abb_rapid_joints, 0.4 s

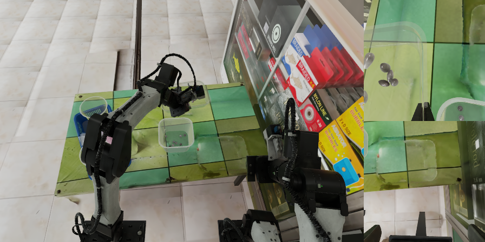R joints -6 43 63 -80 -3 -7, 156 -236 231, 51 0 -86, 3 -100 2, 93. L joints -22 115 94 -38 26 51, 435 -25 132, 27 -58 -77, -96 -22 -17, 2. Camera -80 17 825, 54 -2 -84, -1 -100 2
T_ROB_R: MoveAbsJ [-6.0,42.7,63.3,-80.5,-3.3,-7.1], vmax, fine, tool0;
T_ROB_R: g_MoveTo 93.2;
T_ROB_L: MoveAbsJ [-21.9,115.3,94.2,-37.8,25.7,51.5], vmax, fine, tool0;
T_ROB_L: g_MoveTo 1.7;

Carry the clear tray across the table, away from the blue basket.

T_ROB_R: g_MoveTo 93.9;
T_ROB_L: MoveAbsJ [-36.8,118.2,101.0,-35.8,17.4,38.3], vmax, fine, tool0;
T_ROB_L: g_MoveTo 0.0;
